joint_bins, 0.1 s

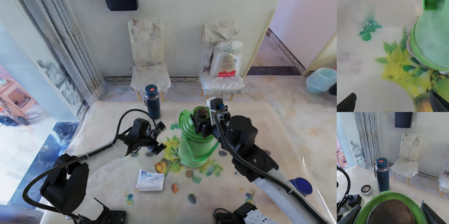R joints 31 59 59 -9 2 0, 320 -118 374, 87 48 -15, 48 -87 1, 73. L joints -28 93 56 -13 17 17, 345 62 107, 42 -55 -73, -79 -62 2, 91. Camera -63 -13 843, 63 3 -77, 2 -100 -2

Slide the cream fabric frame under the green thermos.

128 128 128 128 127 128 88 128 128 128 128 128 128 254
